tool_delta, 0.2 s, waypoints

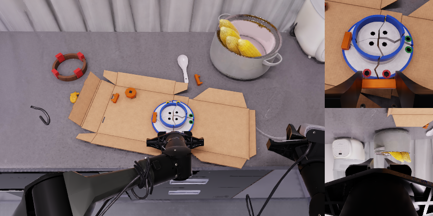R 337 509 245, 17 40 90, -98 0 18, 20. L 40 657 300, 2 76 65, 100 -3 0, 49. Camera 711, 0 85 52, 100 0 0

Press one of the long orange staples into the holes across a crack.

R500500500500500500499 L512498516500509505457
